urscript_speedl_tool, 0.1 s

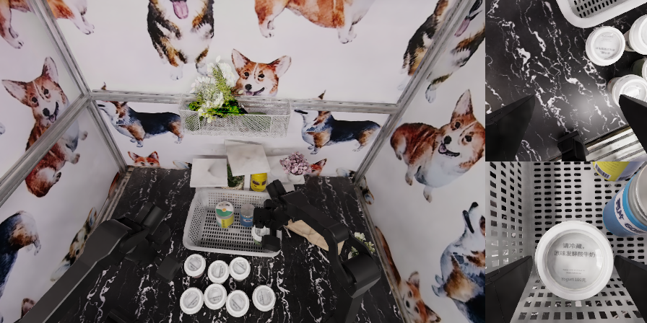R 99 816 412, -37 93 4, 10 0 99, 82. L -231 702 261, 9 98 18, 88 0 -48, 82. Camera 893, 2 72 69, 100 -3 0

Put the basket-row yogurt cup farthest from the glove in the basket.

speedl(in_tool([0.000, -0.001, -0.068, 0.00, 0.00, 0.00]), a=5) # right
rq_move(11) # right
speedl(in_tool([0.000, 0.000, 0.000, 0.00, 0.00, 0.00]), a=5) # left
rq_move(9) # left
